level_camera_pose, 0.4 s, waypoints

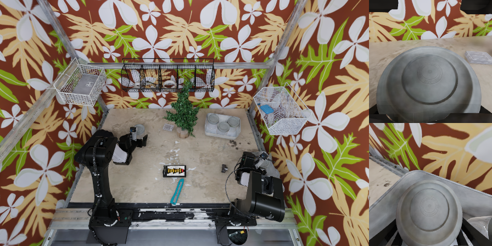R 427 851 376, 76 49 42, 51 -4 -86, 77. L -312 884 613, 19 33 92, 98 1 -21, 90. Camera 906, 0 78 63, 100 0 0
R607713344576549542551496414077 L422721403519533592598501479090

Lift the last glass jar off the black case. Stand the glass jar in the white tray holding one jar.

R606713347573549547555499417060 L422722403519534592598500479091
